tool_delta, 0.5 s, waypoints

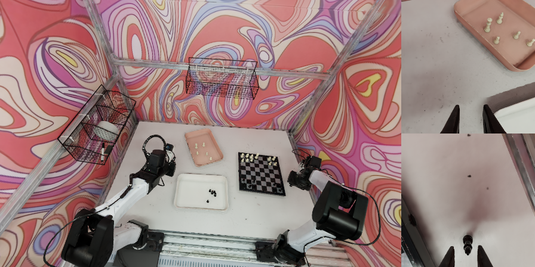R 533 842 379, 16 94 30, 88 0 -48, 22. L -133 748 440, 24 66 71, 95 0 -32, 22. Camera 882, 2 76 65, 100 -3 0

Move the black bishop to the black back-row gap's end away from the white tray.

R494501513500497501499 L500500500500500500501
